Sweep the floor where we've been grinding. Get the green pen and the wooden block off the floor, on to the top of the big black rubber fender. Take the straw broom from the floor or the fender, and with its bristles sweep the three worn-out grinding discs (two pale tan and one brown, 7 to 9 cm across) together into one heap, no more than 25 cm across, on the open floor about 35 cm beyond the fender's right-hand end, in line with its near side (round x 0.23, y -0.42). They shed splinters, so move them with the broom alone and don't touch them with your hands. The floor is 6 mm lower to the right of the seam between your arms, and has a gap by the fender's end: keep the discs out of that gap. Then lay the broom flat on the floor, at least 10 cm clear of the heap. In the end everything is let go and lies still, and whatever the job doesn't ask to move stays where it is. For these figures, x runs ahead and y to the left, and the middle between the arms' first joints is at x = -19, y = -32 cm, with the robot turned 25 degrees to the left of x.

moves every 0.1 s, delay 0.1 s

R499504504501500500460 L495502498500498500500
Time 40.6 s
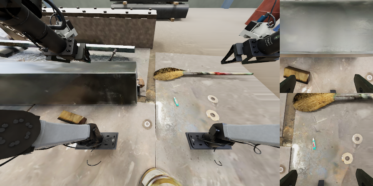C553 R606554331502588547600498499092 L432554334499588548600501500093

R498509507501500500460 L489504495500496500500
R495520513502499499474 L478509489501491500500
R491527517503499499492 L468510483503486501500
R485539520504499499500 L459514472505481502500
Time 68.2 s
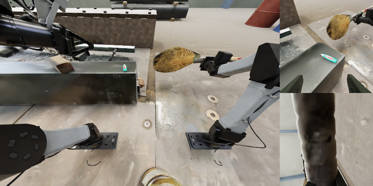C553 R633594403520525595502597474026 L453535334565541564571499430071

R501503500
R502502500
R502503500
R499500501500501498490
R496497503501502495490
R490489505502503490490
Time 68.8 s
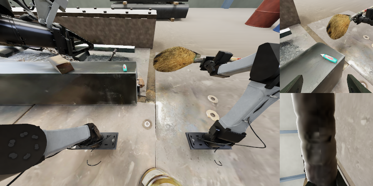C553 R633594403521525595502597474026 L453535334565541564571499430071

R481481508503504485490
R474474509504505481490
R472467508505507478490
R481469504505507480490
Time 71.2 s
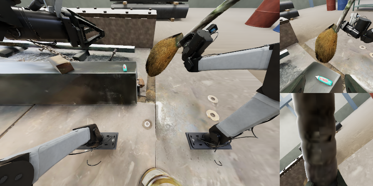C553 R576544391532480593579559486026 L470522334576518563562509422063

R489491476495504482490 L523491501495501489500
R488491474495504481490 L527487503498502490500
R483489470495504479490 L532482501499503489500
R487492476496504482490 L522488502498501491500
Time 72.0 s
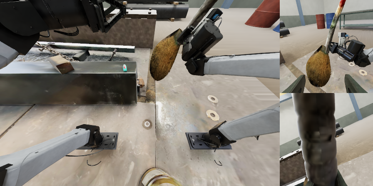C553 R565532376525473593592536486026 L491509332586497551551507414063

R485501476494501482490 L524492516499499494500
R482505474493500482490 L529485515503499493500
R476506470492499481490 L535481514504500493500
R481506477494499483490 L525486514502498495500
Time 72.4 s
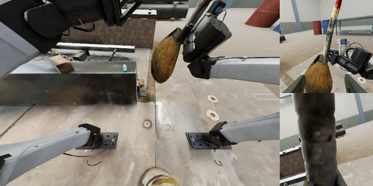C553 R558528367518473595596526489026 L502506334588490546547507412063

R482508476494498484490 L525482512503498494500
R480511474494497483490 L529475507506499492500
R475513470493496482490 L534473505506500491500
R480512477494497483490 L526481508503499493500
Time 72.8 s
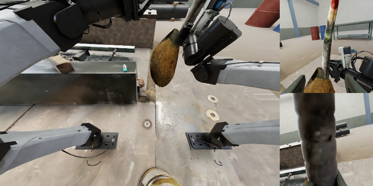C553 R551526358509475596598518496026 L513501334589482542544509411063

R485513480495498484490 L522484508502498493500
R488514483495499485490 L520483506502498493500
R487516484495499485490 L520483503502499494500
R488516486496499485490 L516485504502498495500
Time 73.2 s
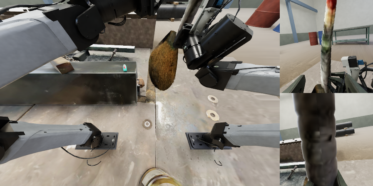C553 R546525352502476597599512501026 L520498335589476540543509410063

R491516489496500486490 L513486504502498495500
R493517492496500486490 L510487504502498496500
R494517493496501486490 L509488504501498496500
R494517494497501487490 L509488504501498496500
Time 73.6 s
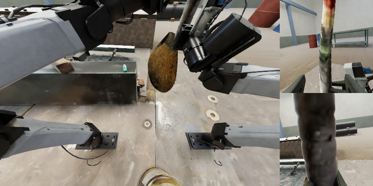C553 R544525348498477597599509504026 L524497334588473539542510410063

R493517494497500487490 L509488503501498496500
R493518494497500487490 L509489503501498496500
R494517495497500487490 L507490504501498496500
R495517497497501487490 L505491505500498497500
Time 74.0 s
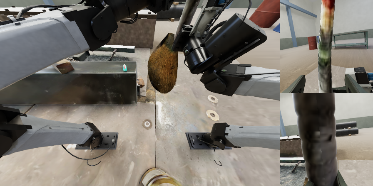C553 R542525346496477597599508506026 L526495334588470538542510410063

R496518499497502488490 L503492505
R496518500497502488490 L502492504
R496518500497502488490 L502492504
R497518501497502488490 L502492504
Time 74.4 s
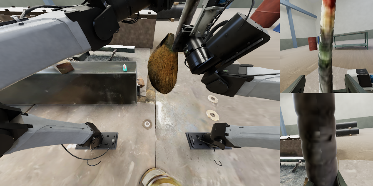C553 R542525345495478597600506507026 L527495334587470538543510410063

R497515501498502489490 L502495504
R498509501499502492490 L501498503
R499505501499501495490
R499502501
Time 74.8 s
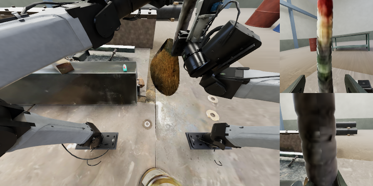C553 R542529345495480598600498505026 L527493335586469539544509411063

R499502501
R499502501
R499502501
R499502501
R499502501 L505499502500500500493
L510496504500500500493
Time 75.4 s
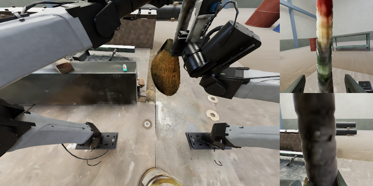C553 R542529345495480598600497505026 L527493335586468539544509411060

L519493509
L524491513
L517494510
L516495510
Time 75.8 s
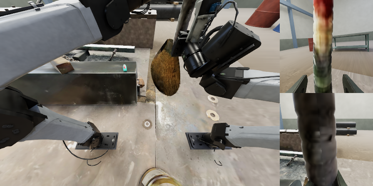C553 R542529345495480598600497505026 L535491338587469539543507410057

L515492509
L516491508
L511496507
L509497506
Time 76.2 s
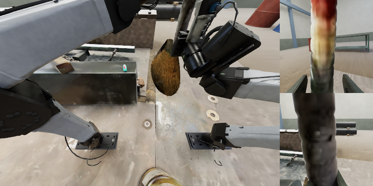C553 R542529346495480598600497505026 L540488341587469539543507410057

L508496505
L508496504
L508498505
L507499505
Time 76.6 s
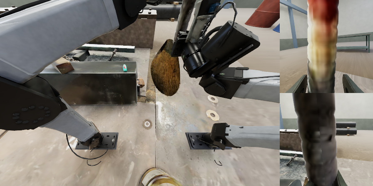C553 R542529346495480598600497505026 L543487342586469539543507410057

L507499505
L507499504
L505500503
L503501502
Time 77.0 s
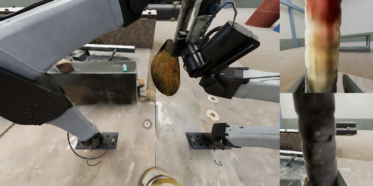C553 R542529346495480598600497505026 L545486343586468539543507410057

L501501502502499501460
L501501501502499501460
L501501502502499501466
L499501504503498501476
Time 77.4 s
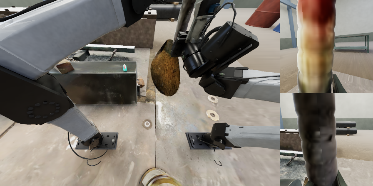C553 R542530346495481598600497505026 L546486342587469539542505410025

L499500503504499502476
L499501503504499502476
L499500503504499502490
L498501502504499502490
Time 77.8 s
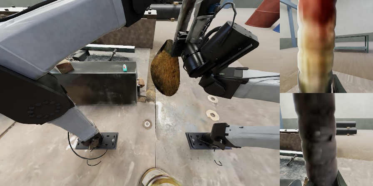C553 R542530346495481598600497505026 L546486342587469539542505409025

L498500502504499501490
L498501503504498501490
L498501503503498501490
L498501503503498501490
L498501503503498501490
L498501502503499501490
R499499499501500500540 L498501502503499501490
R499498499501500500540 L498501502503499501490
R499501499500500499534 L498500502503498501490
R500504500498501498506 L496493494
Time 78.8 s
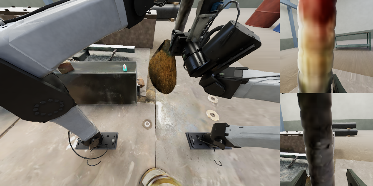C553 R542528345494479598600499506067 L547490346587471540545512411025

R500504501 L496488488498503496490
R501502501 L496488488497503496490
L495489490497503496490
L494489491498502496490
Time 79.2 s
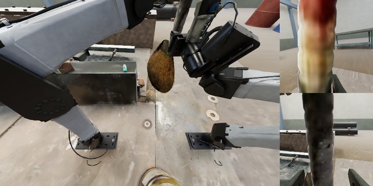C553 R541529346494480598600497506069 L547490346587472540545510411025

R502502491 L495489491500501497490
R503503482 L495490492
R505507470 L496492493
R508513463 L498495496
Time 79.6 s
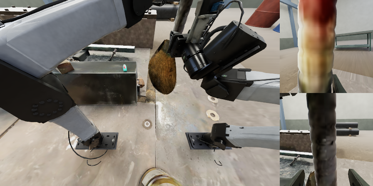C553 R540528340492479597600499508069 L545487344587469540544509411025

R508516467499503498500
R508517473498504497500 L502503501
R508517477498505497500 L502504502
R508517487498502496500 L502503502
